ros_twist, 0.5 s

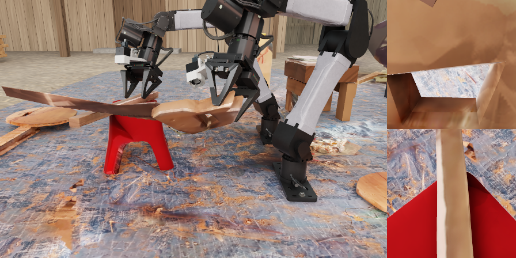R 434 44 200, 21 60 -77, 90 -42 -9, 60. L 184 336 237, 25 49 -83, -42 -72 -55, 84. Camera 214 920 384, 6 -95 -31, -100 -6 0

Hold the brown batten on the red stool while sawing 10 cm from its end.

right_twist: {linear: {x: 0.002, y: 0.002, z: 0.028}, angular: {x: 0.03, y: -0.08, z: 0.02}}
right_gripper: {position: 0.060}
left_twist: {linear: {x: 0.020, y: -0.027, z: -0.127}, angular: {x: -0.45, y: -0.07, z: 0.05}}
left_gripper: {position: 0.044}
